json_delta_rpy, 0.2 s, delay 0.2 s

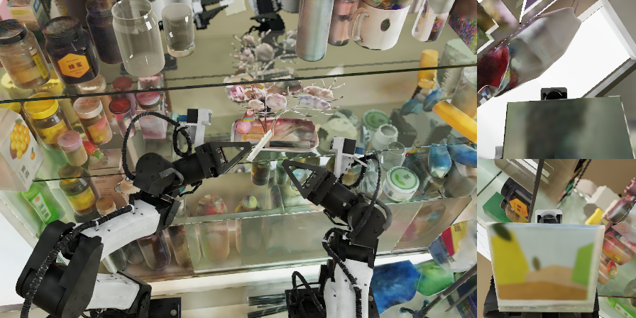R 173 -124 421, 58 77 26, 58 -17 -80, 93. L 210 -40 441, 15 -94 32, -60 17 78, 13. Camera -311 6 1058, 62 -4 -78, -7 -100 -1

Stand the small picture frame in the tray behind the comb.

{"right": {"position": {"x": 1.4, "y": 14.2, "z": 8.1}, "rotation": {"roll": -0.9, "pitch": 0.3, "yaw": 2.3}, "grip": 0.99}, "left": {"grip": 0.00}}
